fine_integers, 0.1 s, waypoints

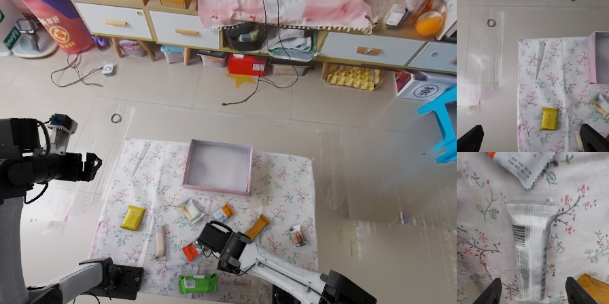R 107 -68 48, 1 2 -100, 99 -16 1, 64. L 279 351 311, 48 0 -87, -2 -100 -1, 95. Camera 70 -48 920, 41 3 -91, 10 -99 2
10665,-6842,4781,-23858,-20266,-350,6399,27909,35075,31141,-30345,317,-7842,9460

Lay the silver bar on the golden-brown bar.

10437,-7397,4673,-23870,-20421,49,6360,27910,35075,31143,-30345,316,-7844,9460
